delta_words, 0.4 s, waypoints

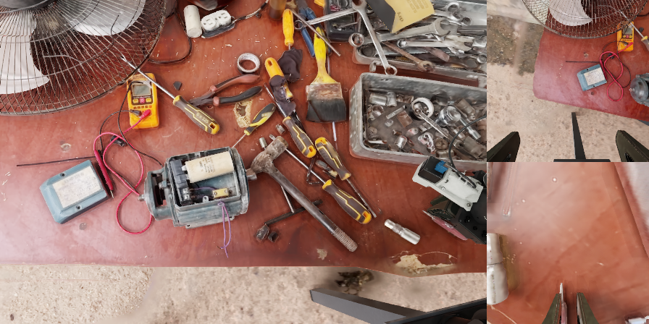R 411 545 96, -17 97 14, 56 -2 83, 16. L -299 267 26, -9 90 44, 98 0 19, 92. Camera 573, 10 95 30, 99 -10 0

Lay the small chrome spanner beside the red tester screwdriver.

R right 6 up 66 away 10 tipaway 5 cw 2 tipright 2 open 1 L right 0
